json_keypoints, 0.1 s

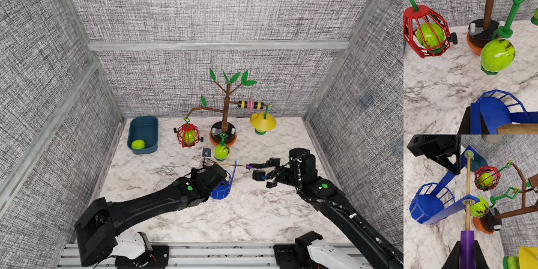R 254 -118 238, 53 72 -45, 73 -11 67, 15. L 282 54 191, 83 -13 -55, -15 -99 0, 4. Camera -123 70 887, 64 0 -77, 0 -100 -1
{"right": {"points": [190.7, -204.8, 292.7, 240.9, -116.4, 226.6, 266.7, -120.3, 250.4]}, "left": {"points": [182.7, 69.5, 256.3, 280.2, 42.4, 190.7, 283.8, 65.9, 190.6]}}

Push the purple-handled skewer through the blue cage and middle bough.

{"right": {"points": [188.7, -205.5, 292.4, 244.1, -118.2, 230.7, 258.8, -120.3, 244.1]}, "left": {"points": [182.7, 69.6, 256.2, 280.4, 44.3, 190.6, 283.5, 64.1, 190.5]}}
